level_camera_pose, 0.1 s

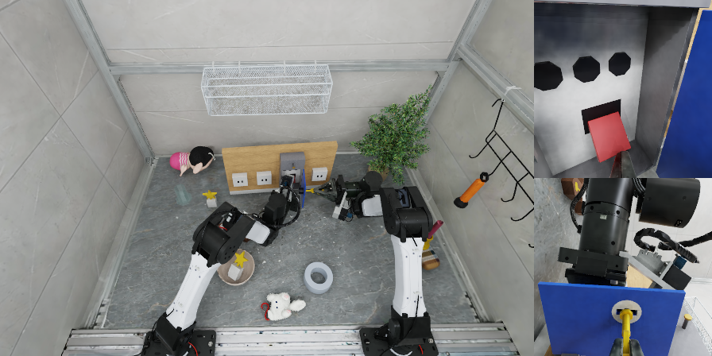R 162 755 579, -100 -1 -3, 1 -100 -4, 4. L 84 797 633, 39 10 91, 92 -2 -39, 0. Camera 879, -1 76 65, 100 1 0
R541689395400499497501400496004 L521699408539510591592498461000

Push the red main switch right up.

R541689395400499497501400496000 L520702410537510592593501462000
